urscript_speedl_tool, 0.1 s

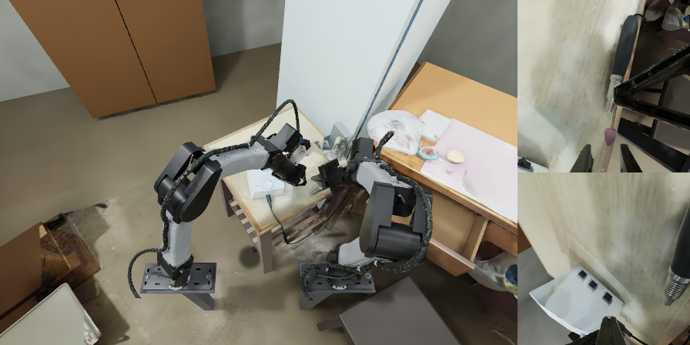R 191 762 469, -55 74 40, 33 63 -70, 1. L 143 755 452, 58 81 4, 66 -44 -61, 23. Camera 835, 1 84 54, 100 -1 0

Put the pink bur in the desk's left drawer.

speedl(in_tool([0.055, -0.025, -0.190, -0.32, 0.14, 0.60]), a=5) # right
rq_move(255) # right
speedl(in_tool([0.010, 0.013, -0.167, 0.00, 0.00, 0.00]), a=5) # left
rq_move(189) # left
